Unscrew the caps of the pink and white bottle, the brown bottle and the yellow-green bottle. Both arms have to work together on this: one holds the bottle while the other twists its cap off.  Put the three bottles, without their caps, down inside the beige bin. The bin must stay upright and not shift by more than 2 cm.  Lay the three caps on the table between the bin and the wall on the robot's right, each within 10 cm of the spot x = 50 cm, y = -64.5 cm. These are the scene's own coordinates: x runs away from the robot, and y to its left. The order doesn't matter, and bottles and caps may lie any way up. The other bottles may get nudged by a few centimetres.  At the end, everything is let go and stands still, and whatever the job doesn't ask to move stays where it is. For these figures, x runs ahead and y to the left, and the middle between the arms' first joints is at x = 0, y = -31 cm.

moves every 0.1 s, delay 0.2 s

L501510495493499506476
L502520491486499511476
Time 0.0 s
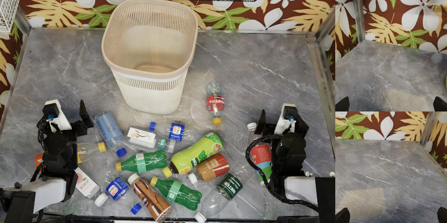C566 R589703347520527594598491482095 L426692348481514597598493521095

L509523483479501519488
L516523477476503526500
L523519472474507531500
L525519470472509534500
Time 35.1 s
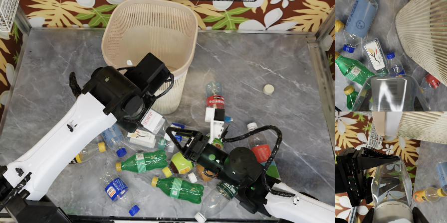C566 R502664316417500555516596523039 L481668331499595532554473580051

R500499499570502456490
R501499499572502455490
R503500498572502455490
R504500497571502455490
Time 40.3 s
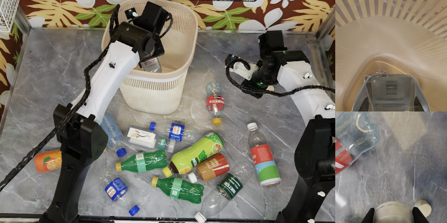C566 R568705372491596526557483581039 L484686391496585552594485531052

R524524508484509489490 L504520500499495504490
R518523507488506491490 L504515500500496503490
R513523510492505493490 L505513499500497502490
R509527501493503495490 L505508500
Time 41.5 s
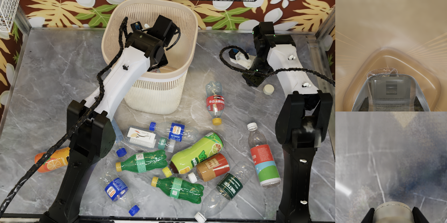C566 R577720386507599515567485573039 L484698389486588546593495537052

R503515490493499498490 L501495503502500499519
R503515490493499497490 L501495503501500499517
R503514490493499497490 L500495502
R503511491494499498490 L500496501
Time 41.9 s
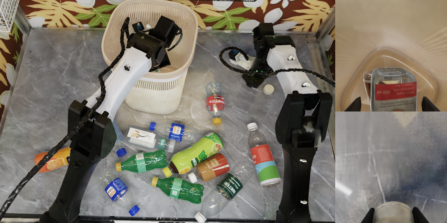C566 R578721385507599514567485573039 L485698390486587547593495537069

R501505494496499499490 L499499498
R500499497 L498499498
R500499498 L498499498
L498499498
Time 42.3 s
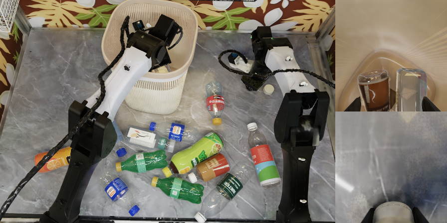C566 R578725384508599510567487573039 L486697391487587548593493537069

L499500499
hold
hold
hold
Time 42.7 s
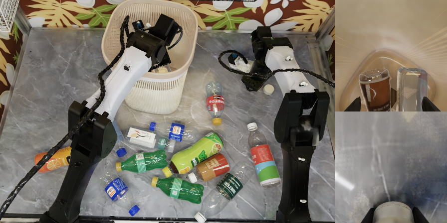C566 R578724383508599509567488574039 L486697390487587548593494537069

hold
hold
R500500501501500500521 L504494500500506498500
R500500501501500500521 L508489500499511496500
R500500501501500500519 L511477500500518493500
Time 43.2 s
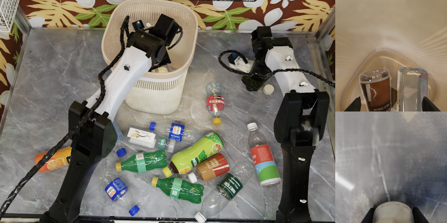C566 R578724383508599509566488574039 L486697390487587547593494537069

L513463501502522491500
R500495496498500500500 L511444502507525488500
R500490492496500500500 L510425502511527486500
R500480496499500500500 L510409495515529487496
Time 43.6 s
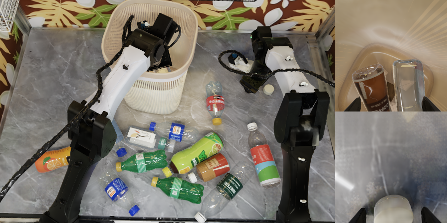C566 R578724383508599509566488574059 L488697389497590544597492523069

R500472500501500500500 L510404489517531489500
R500463498505500500500 L511407479518530493500
R500453497509500500500 L511411471518529496500
R500444486511500500500 L510417460517525501500
